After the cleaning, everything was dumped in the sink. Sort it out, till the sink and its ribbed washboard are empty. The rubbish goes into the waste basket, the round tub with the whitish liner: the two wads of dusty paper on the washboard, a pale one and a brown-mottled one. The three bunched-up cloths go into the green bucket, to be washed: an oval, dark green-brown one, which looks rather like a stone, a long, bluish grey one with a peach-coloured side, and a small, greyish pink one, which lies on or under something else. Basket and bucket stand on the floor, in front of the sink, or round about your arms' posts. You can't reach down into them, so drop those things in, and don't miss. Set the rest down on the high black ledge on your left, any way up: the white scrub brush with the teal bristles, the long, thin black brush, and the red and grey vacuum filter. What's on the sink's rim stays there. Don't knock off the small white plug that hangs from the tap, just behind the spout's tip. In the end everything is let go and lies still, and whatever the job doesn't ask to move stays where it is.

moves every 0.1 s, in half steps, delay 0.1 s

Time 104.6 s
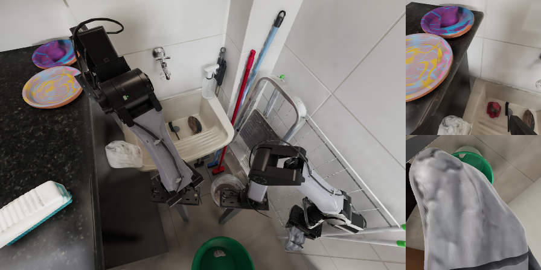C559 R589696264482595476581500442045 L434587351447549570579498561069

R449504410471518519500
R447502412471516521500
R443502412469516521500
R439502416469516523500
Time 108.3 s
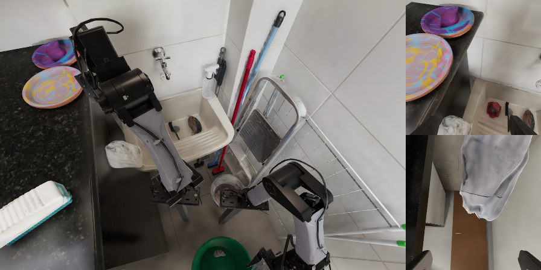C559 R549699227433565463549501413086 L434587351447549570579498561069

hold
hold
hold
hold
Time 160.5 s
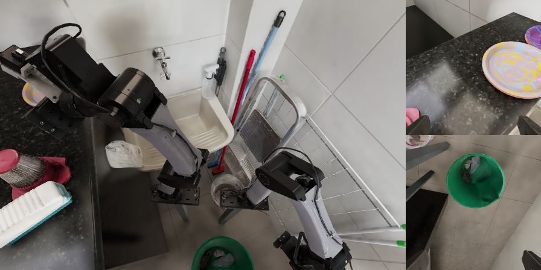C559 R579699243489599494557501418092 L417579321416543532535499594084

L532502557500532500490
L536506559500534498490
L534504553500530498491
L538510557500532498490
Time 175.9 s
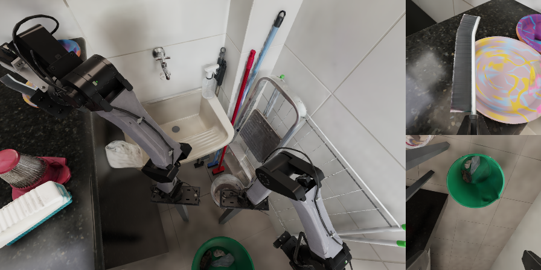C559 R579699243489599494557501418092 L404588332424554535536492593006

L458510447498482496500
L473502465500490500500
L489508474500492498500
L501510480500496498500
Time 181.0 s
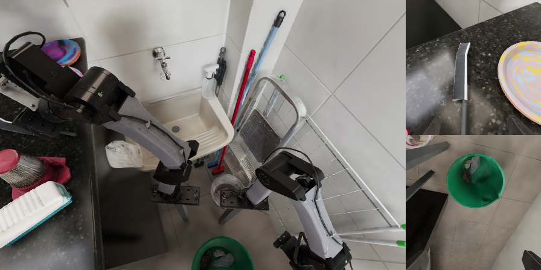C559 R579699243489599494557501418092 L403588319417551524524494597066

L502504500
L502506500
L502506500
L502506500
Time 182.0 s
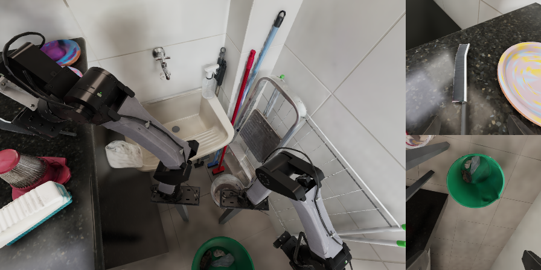C559 R579699243489599494557501418092 L402588319417551524524494597066

hold
hold
hold
hold
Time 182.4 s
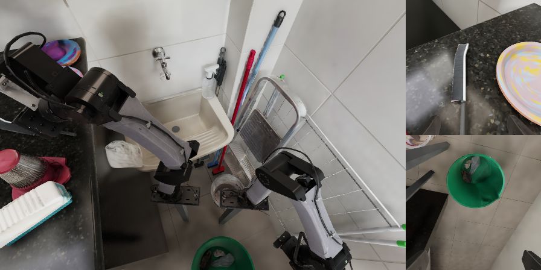C559 R579699243489599494557501418092 L403588319417551524525494597066

hold
hold
hold
hold
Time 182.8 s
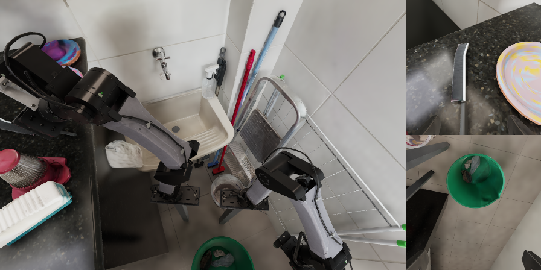C559 R579699243489599494557501418092 L403588319417551525525494597066

done
